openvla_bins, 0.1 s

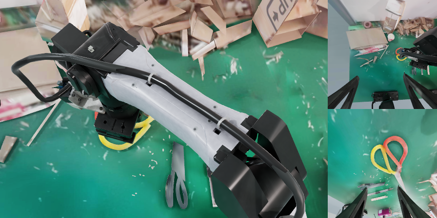R -62 23 746, 7 36 93, 28 -90 32, 60. L -268 -6 528, -2 -14 99, 100 -7 1, 92. Camera 803, 0 -37 -93

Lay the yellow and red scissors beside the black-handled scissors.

124 127 138 128 123 104 165 128 128 128 128 128 128 255
